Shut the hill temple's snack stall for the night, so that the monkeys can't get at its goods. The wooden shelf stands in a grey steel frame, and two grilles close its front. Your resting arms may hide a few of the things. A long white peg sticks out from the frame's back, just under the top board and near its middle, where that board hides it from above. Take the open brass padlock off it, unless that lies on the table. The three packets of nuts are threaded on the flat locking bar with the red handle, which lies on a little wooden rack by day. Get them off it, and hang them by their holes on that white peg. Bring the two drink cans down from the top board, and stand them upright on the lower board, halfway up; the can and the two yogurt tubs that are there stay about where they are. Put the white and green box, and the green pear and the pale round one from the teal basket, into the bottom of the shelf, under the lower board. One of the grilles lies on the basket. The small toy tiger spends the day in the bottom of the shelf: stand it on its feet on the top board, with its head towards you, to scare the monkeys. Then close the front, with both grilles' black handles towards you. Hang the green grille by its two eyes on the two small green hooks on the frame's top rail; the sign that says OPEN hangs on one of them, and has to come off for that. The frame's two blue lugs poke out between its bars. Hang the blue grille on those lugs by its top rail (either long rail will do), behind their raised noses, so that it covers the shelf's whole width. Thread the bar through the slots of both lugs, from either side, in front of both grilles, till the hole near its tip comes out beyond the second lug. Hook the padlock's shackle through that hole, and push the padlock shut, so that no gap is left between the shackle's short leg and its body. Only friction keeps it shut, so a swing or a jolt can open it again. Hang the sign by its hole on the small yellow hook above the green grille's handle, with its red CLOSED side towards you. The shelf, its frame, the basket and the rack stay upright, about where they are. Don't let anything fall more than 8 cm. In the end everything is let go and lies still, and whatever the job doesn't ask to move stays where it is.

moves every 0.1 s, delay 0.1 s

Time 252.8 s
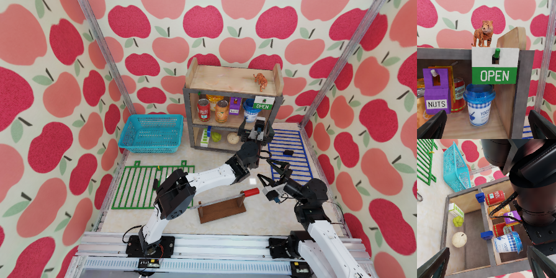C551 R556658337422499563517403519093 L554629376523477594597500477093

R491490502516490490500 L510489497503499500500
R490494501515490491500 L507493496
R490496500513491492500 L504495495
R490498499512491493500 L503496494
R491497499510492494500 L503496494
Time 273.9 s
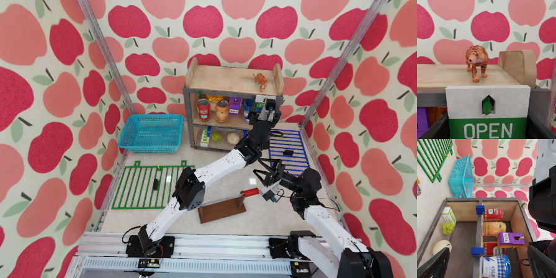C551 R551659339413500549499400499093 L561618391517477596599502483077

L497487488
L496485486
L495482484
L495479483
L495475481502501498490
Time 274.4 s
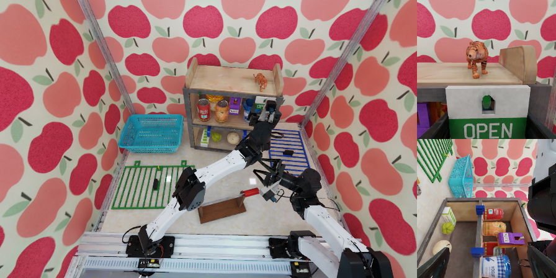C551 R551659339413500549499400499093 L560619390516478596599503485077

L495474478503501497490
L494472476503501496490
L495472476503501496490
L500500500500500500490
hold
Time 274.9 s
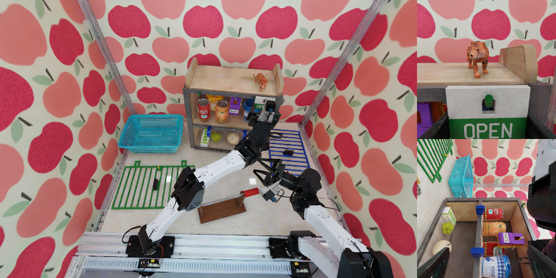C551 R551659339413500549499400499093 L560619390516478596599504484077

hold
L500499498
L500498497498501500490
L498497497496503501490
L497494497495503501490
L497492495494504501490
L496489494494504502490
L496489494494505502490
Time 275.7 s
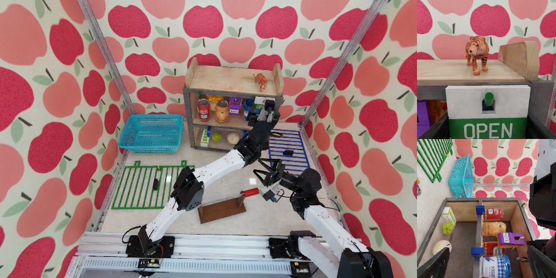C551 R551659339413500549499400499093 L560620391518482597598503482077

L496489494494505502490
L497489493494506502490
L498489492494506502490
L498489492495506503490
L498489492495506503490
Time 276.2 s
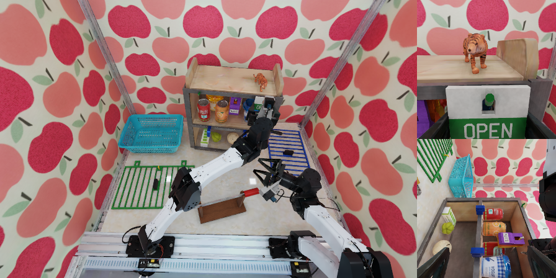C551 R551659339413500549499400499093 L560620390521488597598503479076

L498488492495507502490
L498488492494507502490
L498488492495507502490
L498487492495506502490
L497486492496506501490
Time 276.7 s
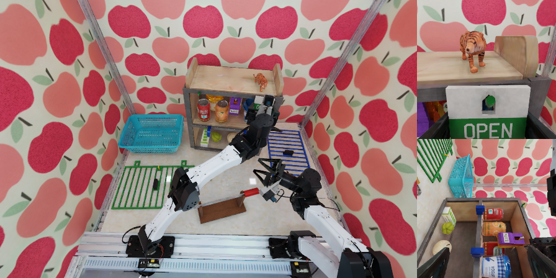C551 R551659339413500549499400499093 L560620390525495597597503475076

L498484490498505500490
L498483488499504499490
L499481486500503499490
L498480486
L497478485
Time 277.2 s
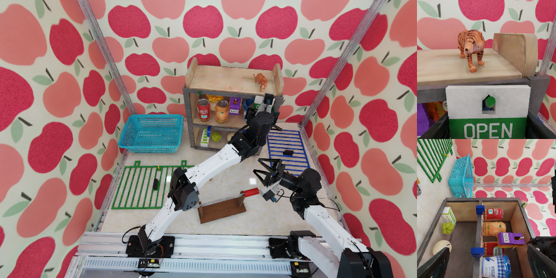C551 R551659339413500549499400499093 L560620390527498596596504473076

L497477484501502498490
L497475483502502498490
L497478483
L498481483501502499490
L498484482
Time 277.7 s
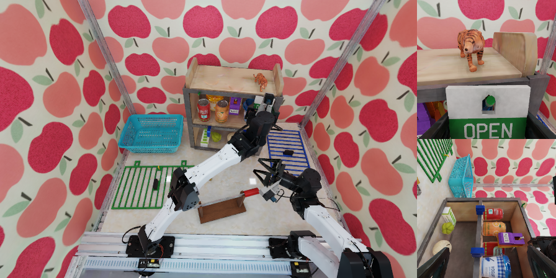C551 R551659339413500549499400499093 L560620389527499596596504473076

L497482482
L497479481502502498490
L497479481
L496478478
L496477475
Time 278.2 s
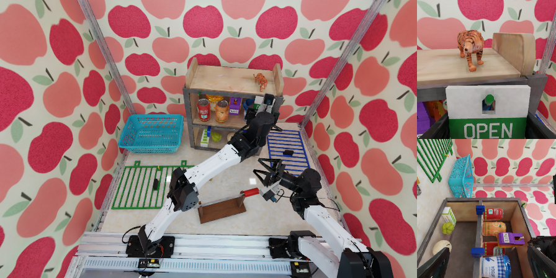C551 R551659339413500549499400499093 L560620389528498596596504472076

L500500500500500500490
hold
hold
L500499498
hold
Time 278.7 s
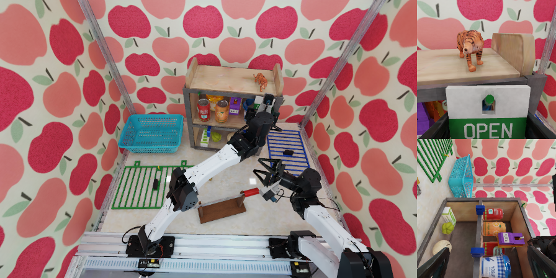C551 R551659339413500549499400499093 L560620389529499596596504471076

L501498497
L501497496500500500490
L501495496
L501493496
L500490496
L500487495
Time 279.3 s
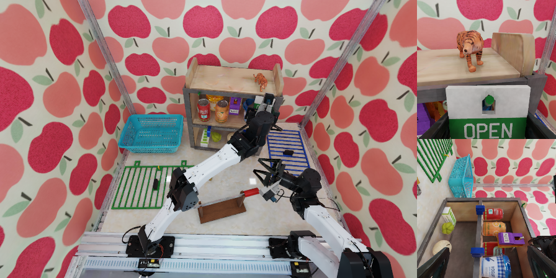C551 R551659339413500549499400499093 L560620389529499596596504471076

L500489495
L501492496
L501496496
L501496497
L501496496
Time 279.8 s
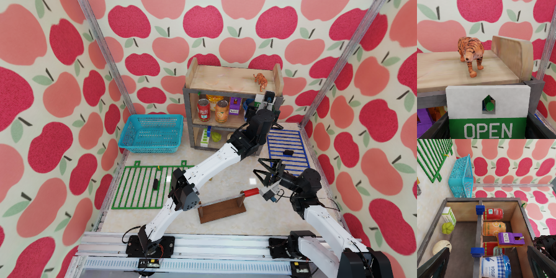C551 R551659339413500549499400499093 L560618389529500596596505471076

L501495496
L501495496
L501495496
L501495496
L500495497
L500495497
L499495498
L499495499
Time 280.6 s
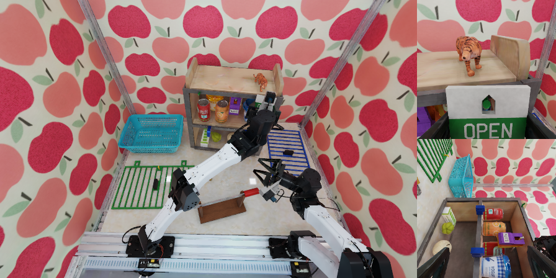C551 R551659339413500549499400499093 L560618388529500596596505471076

L499495499
L498495499
L499496499
L499496499
L499496499
L499496499
L499496499
L499496499
L499496499
L499496499
L499496499
L499496499
L499496500
L498494498
L497492496501500498490
L496489495
L495487494
L494486493
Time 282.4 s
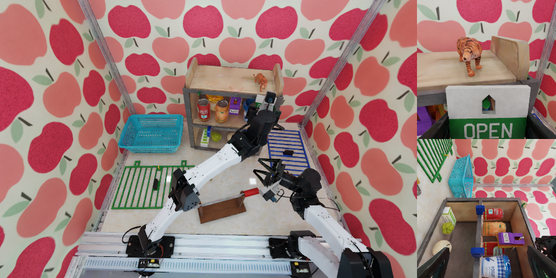C551 R551659339413500549499400499093 L560618388528499596596505472076

L494484492
L493482491502500498490
L494484490
L494487490501500499490
L493484488501501498490
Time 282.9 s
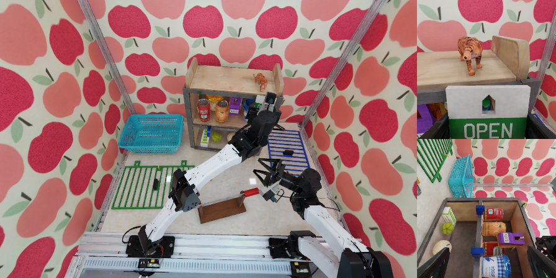C551 R551659339413500549499400499093 L560618387527499596596504473076

L493481486502501498490
L493478485502501497490
L493479483502501497490
L492479483502501497490
L490479485502501497490
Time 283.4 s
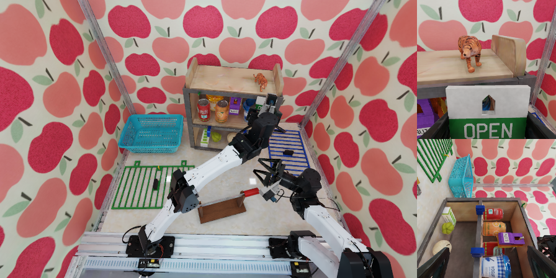C551 R551659339413500549499400499093 L560619385527500596596505473076

L489476487502501497490
L488476488502501497490
L488476490502501497490
L488478491502501497490
L489479492502501497490
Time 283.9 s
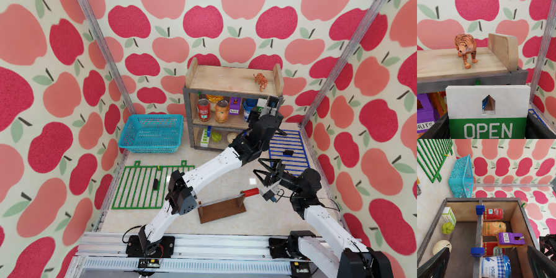C551 R551659339413500549499400499093 L561618382528501596596506472076

L489480493502500497490
L489479493502500497490
L489478493502500497490
L489478493502500497490
L489478493502500497490
L489478493502500497490
L489478493502500497490
L490480494502500497490
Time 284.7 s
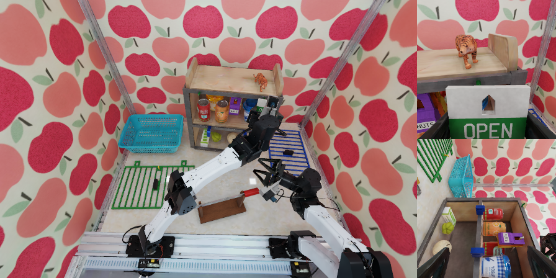C551 R551659339413500549499400499093 L560618382528501596596506472076

L492486496
L497497499
L502506501
L504510502
L504509502
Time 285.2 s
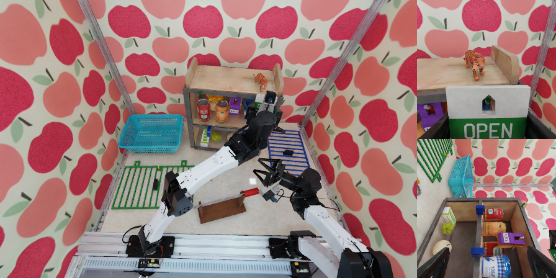C551 R551659339413500549499400499093 L557611380528498596596503472076

L503509502
L503509502
L503509502
L503509502
L503508502
L503507502
L502505502
L502505502
L503505502
L502502495501501499490
L501500488502501498490
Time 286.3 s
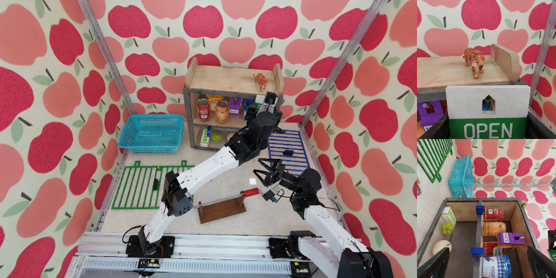C551 R551659339413500549499400499093 L557612380528498596596503472076

L500500479502504498490
L499494473502507496490
L492489478503509495490
L488488485504509494490
L487491488504512494490
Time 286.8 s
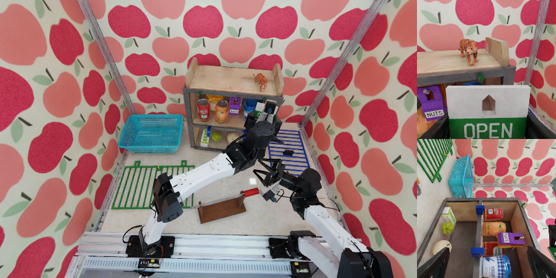C551 R551659339413500549499400499093 L556615371535499594594504465076

L490496487504515494490
L488501484504518494490
L486501480504521493490
L483502474505523493490
L481500470506525492490
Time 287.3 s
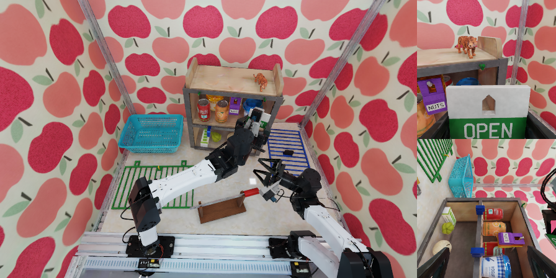C551 R551659339413500549499400499093 L549618364550497586586502450076

L486498475506521493490
R493498496498495500500 L487499474506521493490
R485496492497489500500 L486503473506522494490
R482494490496486500500 L484509473505521495490
R478489490496484500500 L481507472505521495490
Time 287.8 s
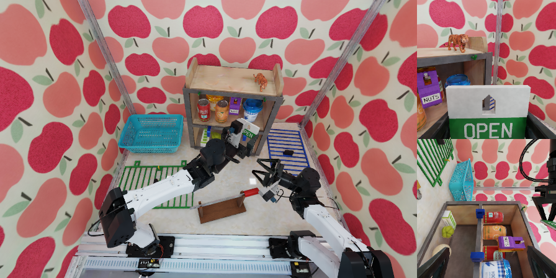C551 R548658338410501543499400500093 L537623352571491570570500429076

R475486489497482500500 L481505469505522494490
R475485489497482500500 L481506469505522494490
R475485489497481500500 L480507468505522495490
R475485488497481499500 L480509467505522495490
R475485488497481499500 L479511467505522496490
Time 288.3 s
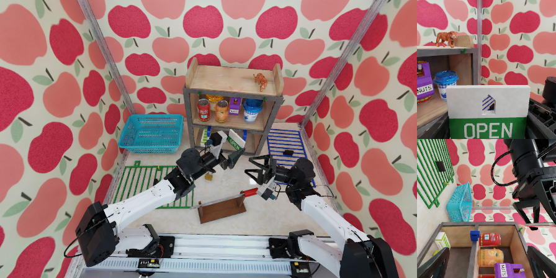C551 R538652335402501522499400500093 L526627341584484552553500415076

R474484487497481499500 L478513467505521496490
R473484487497480499500 L477513467505521496490
R476487489497482499500 L480512470504518497490
R475485489498481499500 L480512470504518498490
R473483489498480499500 L478513470504518498490
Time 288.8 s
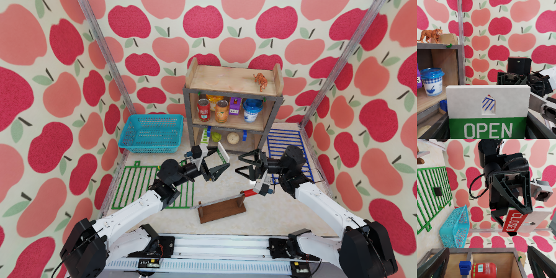C551 R528645332400501500499400501093 L516633332591480536537501407076

R472482490499481499500 L478517476503514499490
R475484492499483500500 L480519481501511499490
R477489495499488500500 L490512487501508500490
R477492497499492499500 L496506493500506500490
R475493497500496500500 L500502497500504500490
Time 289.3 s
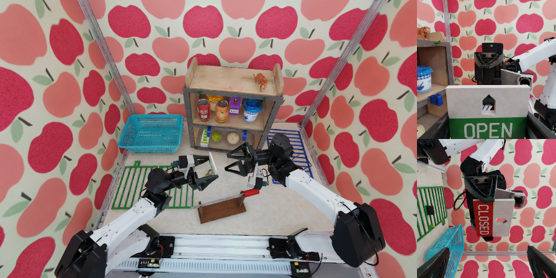C551 R517638330402501479499400500093 L508638324594477524525503403076

R476495497 L500503500
R479499500 L500504502
R482501501 L500505503
R486500501500501500500 L500505504
R488501500 L500505504
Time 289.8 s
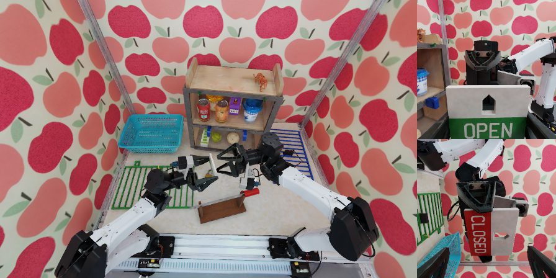C551 R508636327403500474500400499093 L508637323595476521523504403076

R490501500500500500500 L500505504
R490500500500499500500 L500505504
R490499499 L500505504
R490499499 L500505504
R493499500 L500505504
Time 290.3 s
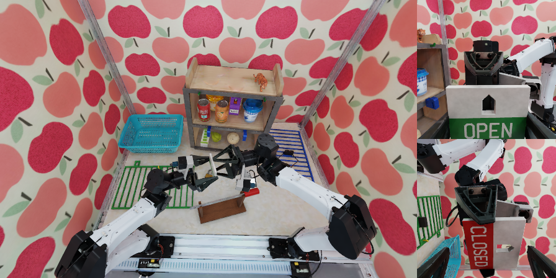C551 R505636325404501472500400500093 L508637323595476521522504403076

R495499502 L500505504
R497499504 L500505503
R498499504 L501505502
R498499503 L501503501
R497500503 L501503501
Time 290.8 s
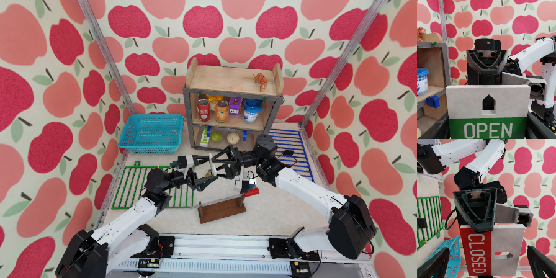C551 R504636324404501472500400499093 L507638324595477521522503403076

R498499503 L501503501
R498500503 L501503501
R498500503 L500502501
R498500503 L500502501
R498499503 L500502501
R498499503 L500502501
R498499503 L500502500
R498500503
R498500503 L500502501
R498500502 L500502501
R499500502 L500502501
L500502501
L500502501
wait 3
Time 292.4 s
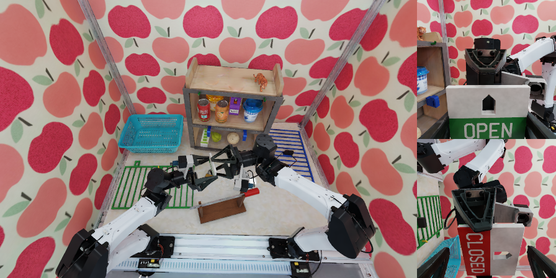C551 R504636325404501473499400500093 L507638324595477521522503403076

hold
hold
hold
R500500500501499500460 L500501500
R500500500501499500460 L501502500
R500500500500499500460 L501501500500500500518
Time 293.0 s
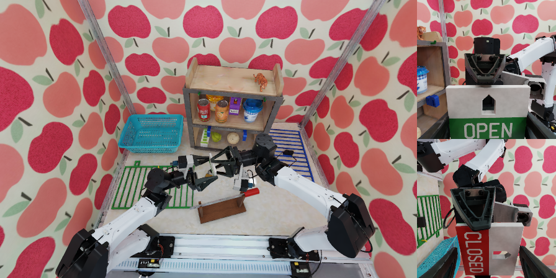C551 R503636325404501473500400499068 L507638324595477521522503403076

R500501499500499500460 L501501500500500500518
R500501499500500500460 L501501500500500500516
R500500499500500500460
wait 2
R515503501499500499490 L493505498498500501500
R529506504498501498490 L485509495497501502500
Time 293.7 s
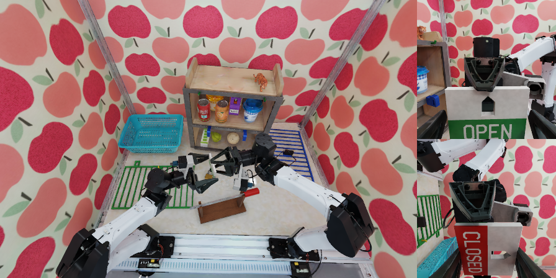C551 R503636326404501473500400499061 L507639324595477521522503403093

R528506502497501498490 L486507495
R529506503497505498490 L487508496496501503460
R525504502498508499490 L489513499493500504460
R531504505498513498490 L489518503490497507469
R538503509498518499490 L490519504489496508488
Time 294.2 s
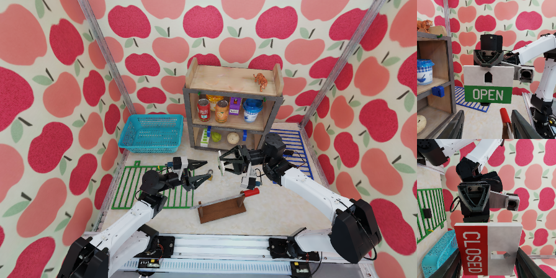C551 R512637329402501480499400500061 L502642325595481525525499403050

R543502511498522499490 L489519507488493510494
R544504511497523499490 L485521511486491511500
R532504508496517499490 L488515510489492509500
R532506509495517499490 L486515511488491509500
R535508511494519499490 L483517511487489511500
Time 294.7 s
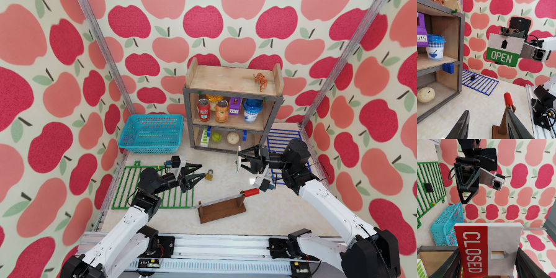C551 R528635333400501506499400498061 L497650327594496535534487407042

R529510509494516499490 L485512509491491509500
R531507508495517500490 L483514508490490510500
R534507510495519500490 L481518508487490512500
R529509508494516500490 L484512506490492510500
R532507509495518501490 L482513506489491510500
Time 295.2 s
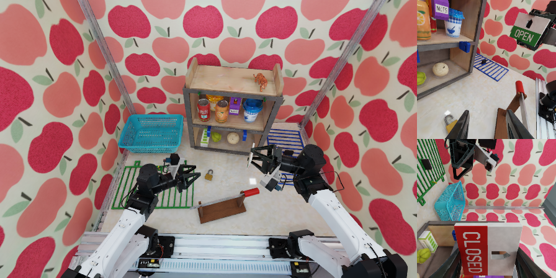C551 R543635338405501533498400498061 L490658332587516547549476416042

R535508509495519501490 L480518505487491512500
R528510507494515501490 L483513504490492510500
R532508508495518501490 L481514503489492511500
R535509509495519502490 L479518503487491512500
R528510506495516502490 L482513503489493510500
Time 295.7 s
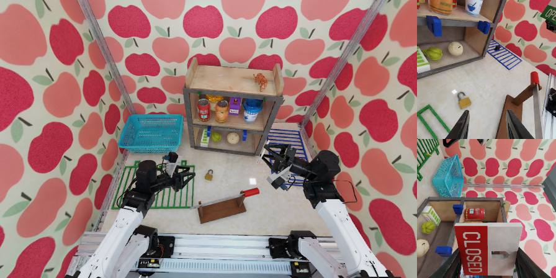C551 R555634341415501553498400498061 L483666334578534552562470427042

R532508508496518502490 L481513502489493511500
R535507509496519502490 L478515501487492512500
R529508507496516502490 L482509501491493510500
R533507508496518502490 L479510500489493511500
R536506508496519502490 L477513499488492512500
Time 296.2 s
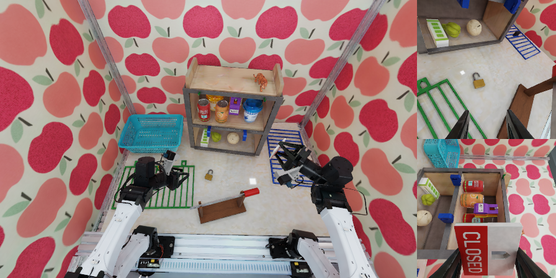C551 R567633345429500570498400498061 L476673336568551553572468439042

R530507506497516502490 L480508501490494510500
R534505506498518502490 L479510499489494511500
R537504506499519502490 L476512499487493512500
R531505505498516502490 L480508499490494511500
R535505506498518502490 L478510499488494511500
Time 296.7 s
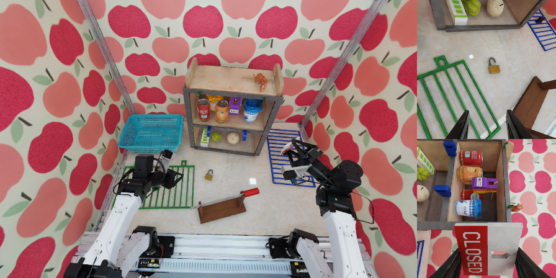C551 R580632347446499584497400497061 L469678337556566550582468451042

R537505507498519503490 L475511498487493512500
R532504505499516502490 L478507500489494510500
R536503505499518502490 L476509499488494511500
R538503505499519502490 L473511498486493513500
R536502505499518502490 L467514499483491515500
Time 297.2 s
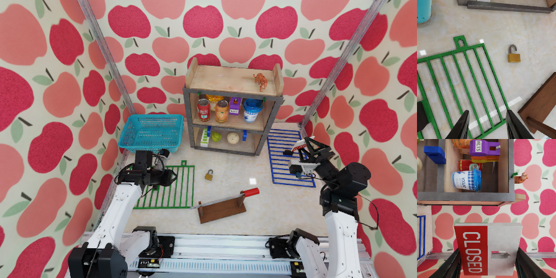C551 R594632350468500595497400499061 L460685339540582542590473466042

R530500504500515502490 L464516499481490516500
R518499501501509502490 L463516497480490515500
R510498500501505501490 L462516497480489515500
R505498499501503501490 L463515496480489515500
R503497499 L467513495481490514500
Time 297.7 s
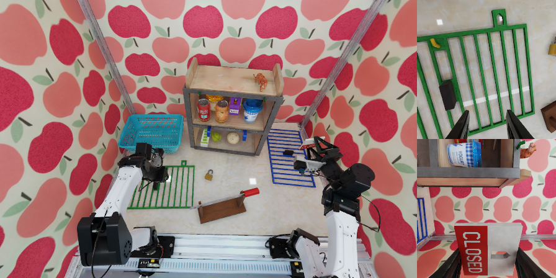C551 R601633351479500598497400499061 L448692341521594526597483483042

R502497498 L474508494485492511500
R502498498 L478505494487493509500
R501498498 L481503495489494508500
R501498498 L483502496490495507500
R501498498 L486502496490496506500
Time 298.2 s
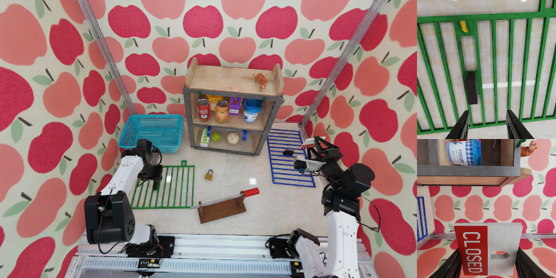C551 R601633351480500598497400500061 L438698342506599511600495494042

R501498498 L489500495492496505500
R501498498 L491500496493496503500
R501499499 L492501496493496502500
L492502497493497502500
R501499499 L493502497494497502500
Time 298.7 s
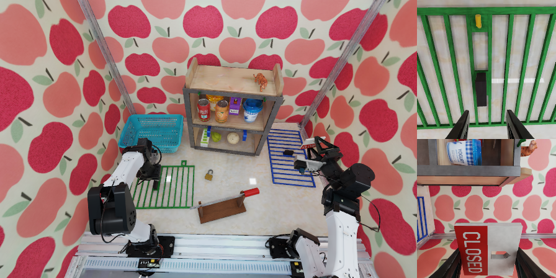C551 R601633351480500598497400500061 L436700342502600505600498498042

R501499498 L495499496495498501500
R501499498 L497496496497498501500
L498495497497499500500
L498495497497499500500
L498495497497499500500
L499495496497499500500
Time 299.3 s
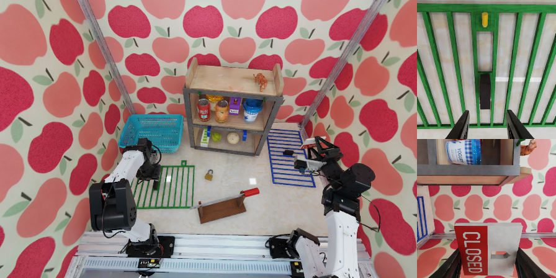C551 R601633351481500598498400499061 L435702342501600503600499499042

R500502500 L499496496497499500500
R500503500 L499496496
R500502500 L499496496497499500500
R500502501 L499496496497499500500
R500502501 L499496496497499500500
L499496496
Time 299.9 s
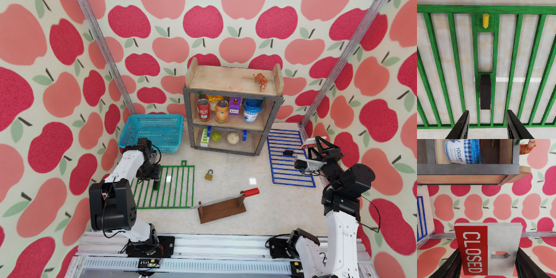C551 R602633351481499598498400499061 L435701342501600503600499500042

L499497496
L499497496
L499497497
L499497497
L499497497
L499497497
L499497497
L499497497
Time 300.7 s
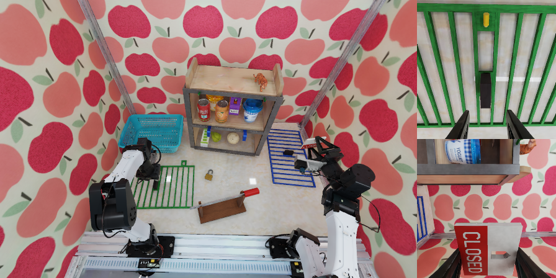C551 R602633351481499598498400499061 L434701342501600502600499500042

L500498497
L500499498
hold
hold
hold
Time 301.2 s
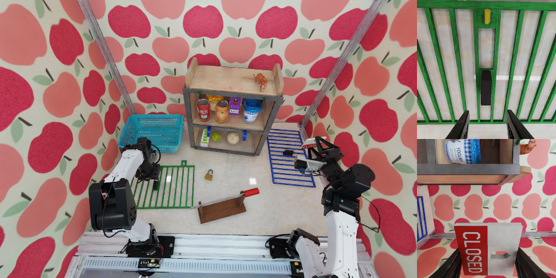C551 R602633351481499598498400499061 L434700341501600501600499500042

L499511501501500501500
L499520503502500501500
L499526502502499501500
L500527500
L500523501
L500520501
L501517500
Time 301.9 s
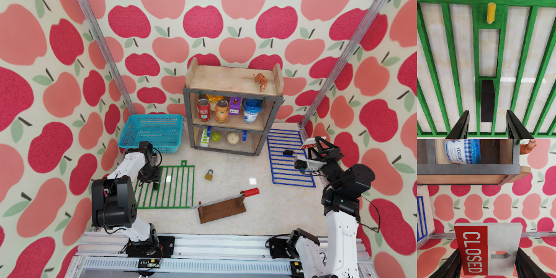C551 R602633351481499598498400499061 L434708342501600502600499501042

L501513499
L501512498
L501513496499501500500
L501515494
L502515493497501500500
